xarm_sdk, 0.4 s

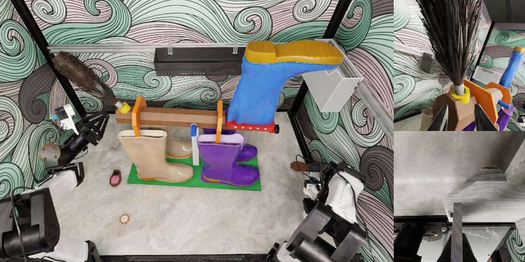R 123 -441 104, -21 1 -98, -3 -100 0, 8. L 389 258 355, 66 -67 34, -75 -56 35, 33. Camera -127 -56 888, 64 1 -77, 0 -100 -1
right.set_servo_cartesian([122.9, -440.9, 103.5, -179.7, 12.0, -1.5])
right.set_gripper_position(76)
left.set_servo_cartesian([389.3, 257.8, 354.5, 45.7, -61.1, 85.0])
left.set_gripper_position(301)

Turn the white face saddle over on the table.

right.set_servo_cartesian([130.0, -416.1, 108.5, -175.5, 9.3, 3.6])
right.set_gripper_position(0)
left.set_servo_cartesian([361.0, 238.3, 369.3, 41.0, -61.9, 87.1])
left.set_gripper_position(306)
